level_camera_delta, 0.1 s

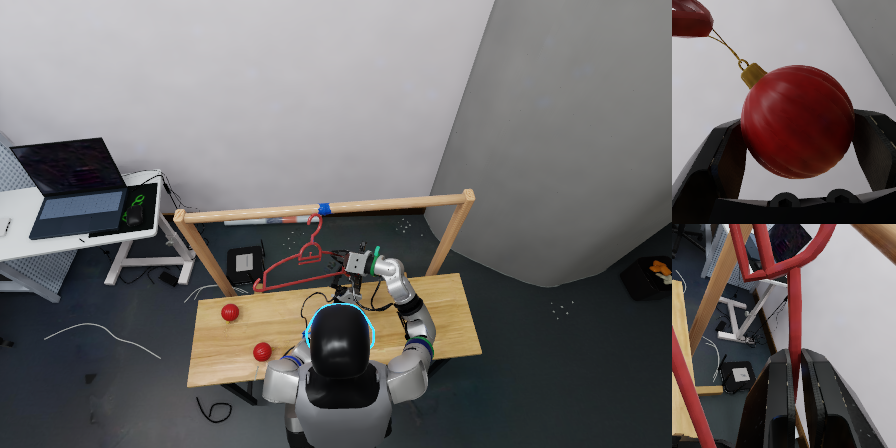R -12 903 493, -88 20 42, 26 -55 80, 7. L 39 1057 523, 29 -32 90, 87 49 -10, 60. Camera 1238, -1 83 55, 100 1 0

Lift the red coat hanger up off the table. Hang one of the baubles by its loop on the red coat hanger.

R498497498500499501493 L505498499501502501489
